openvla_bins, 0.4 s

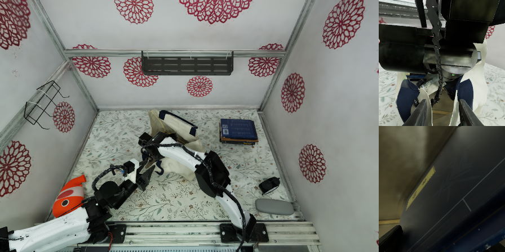R -60 108 889, 38 0 93, -20 -98 8, 90. L -173 166 736, 56 -62 55, 83 42 -37, 41. Camera 881, 0 -64 -77

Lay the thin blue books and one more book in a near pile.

130 136 131 119 126 167 225 131 124 128 123 126 131 0
